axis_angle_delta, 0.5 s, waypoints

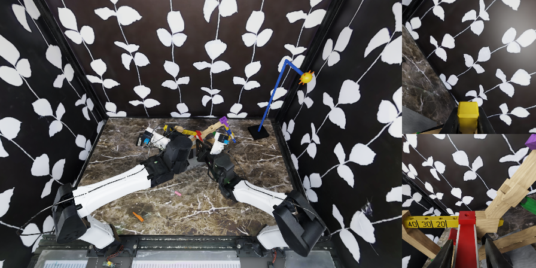R 364 -57 251, 91 42 -2, 32 -72 -61, 39. L 353 74 346, 95 29 -10, 25 -53 81, 20. Camera -118 -48 892, 64 -1 -77, 0 -100 1

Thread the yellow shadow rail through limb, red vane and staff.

right gripper: 3.9
left position: 0.5 -1.3 -0.8; rotation: 0.47 0.81 -0.35 0.9; gripper: 1.7
